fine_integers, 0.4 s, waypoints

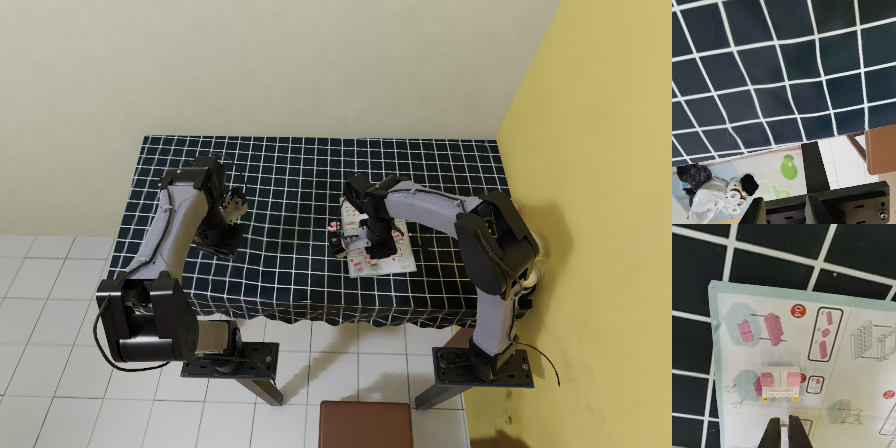R 261 -47 40, 1 0 -100, 97 26 1, 6. L 201 293 137, -1 0 -100, -25 -97 0, 25. Camera -174 30 879, 52 2 -85, 3 -100 -1
26125,-4712,4014,19118,24827,145,617,20082,29304,13703,-31126,4025,154,2540

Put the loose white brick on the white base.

25916,-4762,2882,19163,24907,-208,428,20082,29300,13703,-31128,4025,154,2620
